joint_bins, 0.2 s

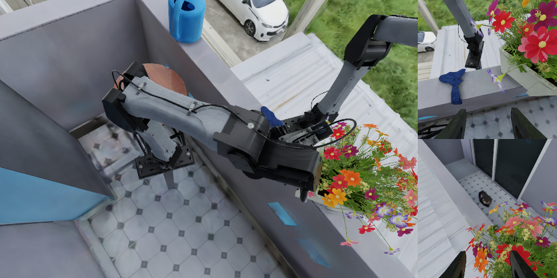R joints 171 69 105 -68 7 4, -285 -240 428, -80 26 -53, 30 95 1, 51. L joints -134 73 85 -63 -40 -38, -131 19 321, 12 -79 -60, -99 -15 -1, 53. Camera -194 317 777, 28 -23 -93, -31 -94 14

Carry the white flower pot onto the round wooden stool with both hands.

127 122 99 145 137 129 140 129 155 147 127 118 104 143
